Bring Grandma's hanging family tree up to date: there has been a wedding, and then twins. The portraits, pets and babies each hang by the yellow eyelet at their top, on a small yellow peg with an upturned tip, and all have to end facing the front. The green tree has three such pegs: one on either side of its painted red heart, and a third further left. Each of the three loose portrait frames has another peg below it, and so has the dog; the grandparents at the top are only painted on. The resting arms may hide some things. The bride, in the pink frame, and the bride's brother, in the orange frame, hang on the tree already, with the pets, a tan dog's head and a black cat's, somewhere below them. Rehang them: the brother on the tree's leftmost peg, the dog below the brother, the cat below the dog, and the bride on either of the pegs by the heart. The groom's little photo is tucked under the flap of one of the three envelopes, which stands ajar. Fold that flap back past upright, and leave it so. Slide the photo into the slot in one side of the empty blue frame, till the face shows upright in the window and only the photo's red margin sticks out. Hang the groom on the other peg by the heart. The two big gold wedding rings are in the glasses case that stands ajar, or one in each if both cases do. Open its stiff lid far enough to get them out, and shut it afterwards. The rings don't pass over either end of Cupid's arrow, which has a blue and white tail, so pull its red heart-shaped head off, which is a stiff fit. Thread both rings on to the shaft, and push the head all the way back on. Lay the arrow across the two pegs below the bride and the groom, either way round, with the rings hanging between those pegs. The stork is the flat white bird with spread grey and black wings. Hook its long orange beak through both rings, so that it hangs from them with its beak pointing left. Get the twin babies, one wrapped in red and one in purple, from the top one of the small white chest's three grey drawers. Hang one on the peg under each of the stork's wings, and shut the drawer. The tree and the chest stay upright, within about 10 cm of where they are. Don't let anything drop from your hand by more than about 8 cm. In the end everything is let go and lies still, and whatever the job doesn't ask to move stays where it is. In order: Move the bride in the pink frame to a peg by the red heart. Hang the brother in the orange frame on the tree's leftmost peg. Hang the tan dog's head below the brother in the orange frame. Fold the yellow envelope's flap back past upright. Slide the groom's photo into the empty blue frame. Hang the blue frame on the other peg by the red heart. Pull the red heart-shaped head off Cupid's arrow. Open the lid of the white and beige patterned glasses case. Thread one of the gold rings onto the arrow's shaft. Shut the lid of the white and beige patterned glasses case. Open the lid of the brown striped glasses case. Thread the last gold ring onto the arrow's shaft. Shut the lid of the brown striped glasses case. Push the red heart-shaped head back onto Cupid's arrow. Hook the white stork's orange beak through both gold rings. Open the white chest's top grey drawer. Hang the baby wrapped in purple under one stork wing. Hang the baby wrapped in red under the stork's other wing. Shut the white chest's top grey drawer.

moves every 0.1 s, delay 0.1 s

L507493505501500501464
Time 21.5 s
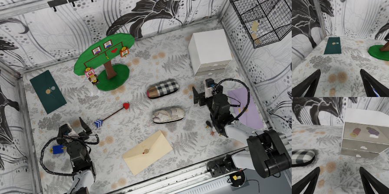C574 R571761339478542588596494527092 L416756293455531584588499547092

L514486510502499502464
L526472520505498503480
L531457527508496504500
L533447531511494505500
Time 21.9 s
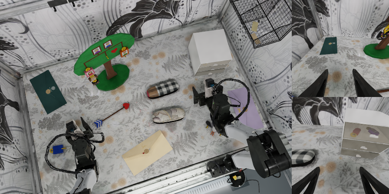C574 R571761339478542588596494527092 L424753296458530586590501544056

L532446530511491505500
L531450528510490505500
L530451527509489504500
L529455527508489504500
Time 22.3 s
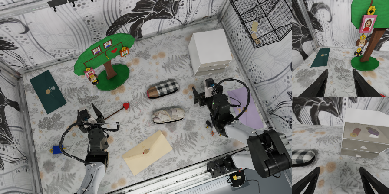C574 R571761339478542588596494527092 L438736309456516589590501544056

L530458527507489505500
L526463525506490505500
L522467524504491505500
L508476522502492504500
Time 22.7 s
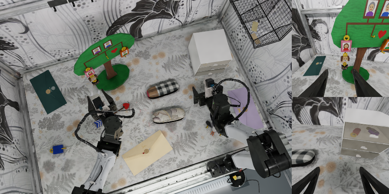C574 R571761339478542588596494527092 L450724318452507588588500548056

L498485521501493503500
L493493518500495503500
L493496516499496503500
L492496511499497502500
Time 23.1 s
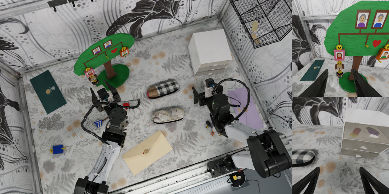C574 R571761339478542588596494527092 L453718326449503586586501551056

L491494510500497501500
L491495509
L491498511
L492499511
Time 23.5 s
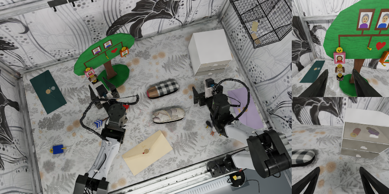C574 R571761339478542588596494527092 L451717328447502585585501553056

L493499511
L494498510
L495497508
L497498506
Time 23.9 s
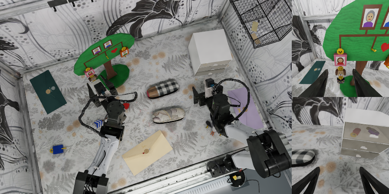C574 R571761339478542588596494527092 L450717330446503584584501554056

L498498505
L498498504
L498497504
L498497504
L498497504
L498497504
L498497504
L498498503
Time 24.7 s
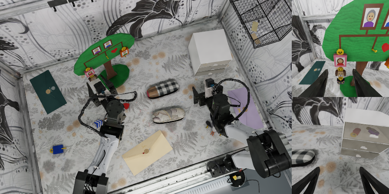C574 R571761339478542588596494527092 L449717331446503584584501554056

L499500502
hold
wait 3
L496501506501500501500
L493502510
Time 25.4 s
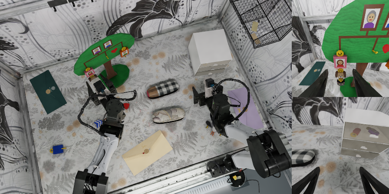C574 R571761339478542588596494527092 L449716331446502584584502554056

L493502510
L494499509
L496495508504501500500
L496493509504501500500
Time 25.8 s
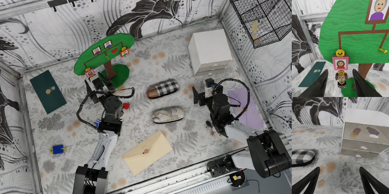C574 R571761339478542588596494527092 L447719335445503584584504555056

L495495508504501500500
L496495506503501500500
L497495506503501500500
L497494507503501499500
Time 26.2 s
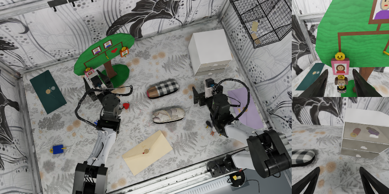C574 R571761339478542588596494527092 L445719337446503584584504554056

L497495506503500499500
L498496504
L499498501
L500498500
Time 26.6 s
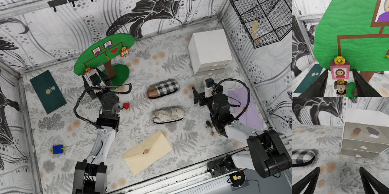C574 R571761339478542588596494527092 L444718339446502584584503554056

L500497500
L500497500
L500497500
L500497500
L500497500
L500498500
L500498500
L500498500
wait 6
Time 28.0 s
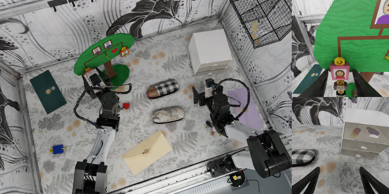C574 R571761339478542588596494527092 L444718339446501584584502554056

hold
hold
L500501500500500500460
L500500500500500500460
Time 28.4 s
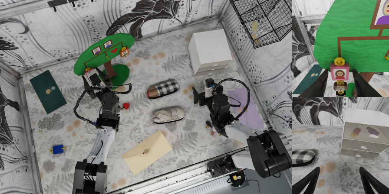C574 R571761339478542588596494527092 L444717339446501584584502554047

L499501500500500500462
L500500500500500500463
L500500500500500500463
hold
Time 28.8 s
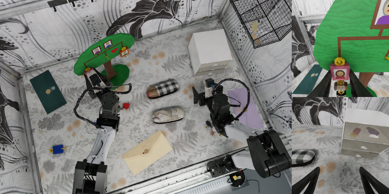C574 R571761339478542588596494527092 L444717339446501584584502554038

L500498500
L500495500501500501490
L500494500502500501490
L500493499503501502490
L501493498504501503490
L502494496504502504490
L502497494504503504490
L504499493504503505490
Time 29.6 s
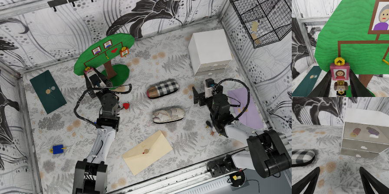C574 R571761339478542588596494527092 L444716339446497584584501554038

L504498492505504506490
L505496491506504506490
L507494488504504505490
L509491485503502504490
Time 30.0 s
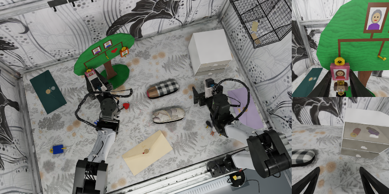C574 R571761339478542588596494527092 L445716337449492586586502551038

L512487482502502503490
L514479477502501502490
L526479484502499500490
L536483493500496498490
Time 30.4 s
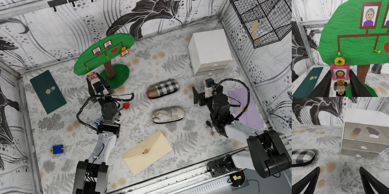C574 R571761339478542588596494527092 L448717334451491587587504549038

L532492499498495498490
L532499503496494498490
L531509506493492497490
L527513506493492497490
